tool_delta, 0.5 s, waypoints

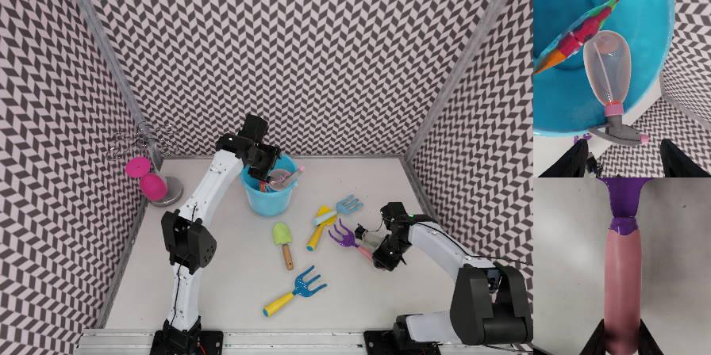R 361 833 328, -4 100 0, 68 3 73, 27. L 19 632 570, 47 79 40, 35 -58 73, 65. Camera 884, -1 77 64, 100 1 0

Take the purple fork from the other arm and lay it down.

R532460443528517507473 L479498468481490518500
